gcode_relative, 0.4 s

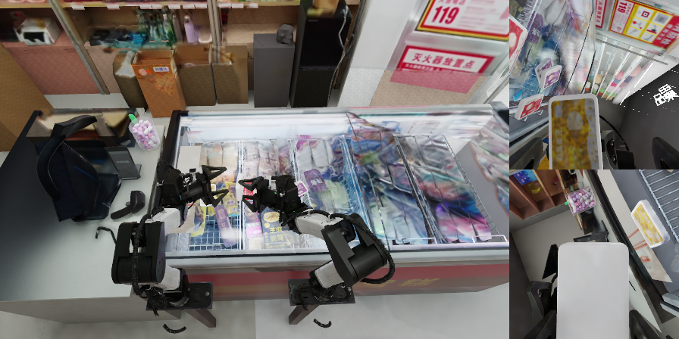R 305 20 162, 48 84 -25, -41 -4 -91, 60. L 335 83 177, 48 -86 -17, 34 1 94, 93. Camera -182 -7 991, 57 -2 -82, -3 -100 0

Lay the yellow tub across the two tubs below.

T1 G91 G1 X0.6 Y-0.6 Z0.1 A0.4 B0.1 C0.0 S57.7
T2 G91 G1 X0.3 Y0.4 Z-0.4 A0.0 B-0.2 C0.0 S94.0
